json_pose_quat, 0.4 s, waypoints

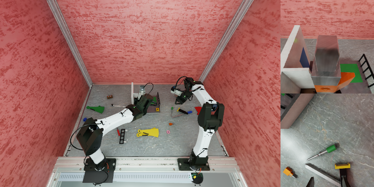R 429 -263 123, 13 27 -95, 71 -70 -10, 38. L 393 36 242, 92 -1 -39, -1 -100 0, 16. Camera -126 56 892, 64 -1 -77, 0 -100 1
{"right": {"position": [0.429, -0.263, 0.123], "rotation": [0.101, -0.914, -0.375, -0.114], "gripper": 0.038}, "left": {"position": [0.393, 0.036, 0.242], "rotation": [0.002, 0.835, -0.006, 0.550], "gripper": 0.016}}

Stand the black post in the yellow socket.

{"right": {"position": [0.416, -0.306, 0.098], "rotation": [0.060, -0.908, -0.414, -0.038], "gripper": 0.039}, "left": {"position": [0.399, 0.046, 0.245], "rotation": [-0.011, 0.827, 0.012, 0.562], "gripper": 0.000}}
